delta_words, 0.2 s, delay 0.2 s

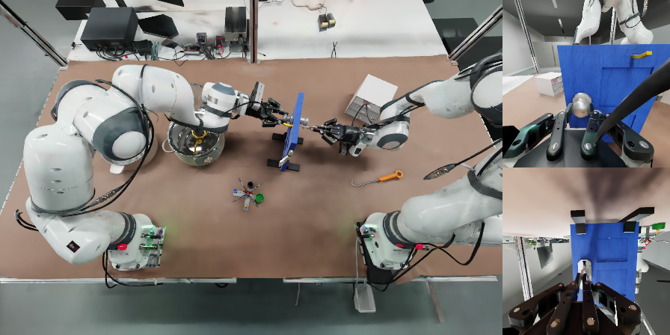R 286 787 473, -98 1 21, -21 0 -98, 6. L 139 749 503, 94 27 -19, -20 0 -98, 38. Camera 935, -1 94 35, 100 1 0

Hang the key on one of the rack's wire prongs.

R up 2 near 3 tipaway 1 ccw 1 tipright 1 close 6 L right 0 tipaway 0 open 18
